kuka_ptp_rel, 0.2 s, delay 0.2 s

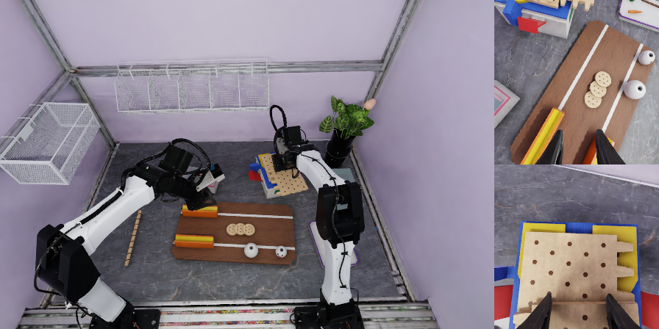R joints 10 119 99 -36 -3 -5, 527 -205 105, 54 15 -83, 25 -97 -1, 52. L joints -28 94 83 -49 24 29, 318 50 182, 18 -58 -80, -91 -41 9, 30. Camera -118 -63 881, 64 -1 -77, -2 -100 -1

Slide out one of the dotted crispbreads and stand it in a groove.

R: GRIP(50.9)
L: PTP_REL {A1 -4.61, A2 0.50, A3 -1.86, A4 5.63, A5 -6.43, A6 -10.42}
L: GRIP(30.0)
